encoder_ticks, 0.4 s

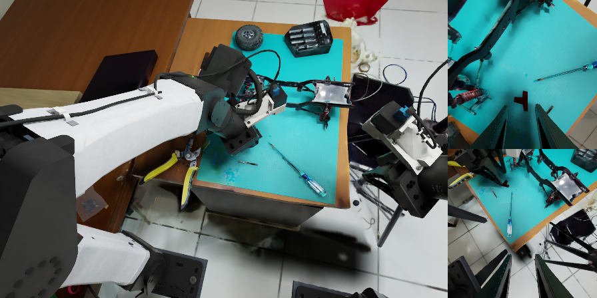R joints -19 71 52 -62 -31 -69, 237 -179 128, 31 45 -84, 81 -59 -2, 36. L joints -18 93 52 -29 14 32, 307 48 37, 24 -32 -92, -79 -61 1, 43. Camera 62 -2 559, 36 17 -92, 21 -97 -10
1830,2852,2643,1343,1691,1258,36,1841,3101,2634,1715,2204,2413,43

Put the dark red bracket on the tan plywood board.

1830,2852,2643,1343,1691,1258,36,1834,3128,2607,1775,2195,2404,42
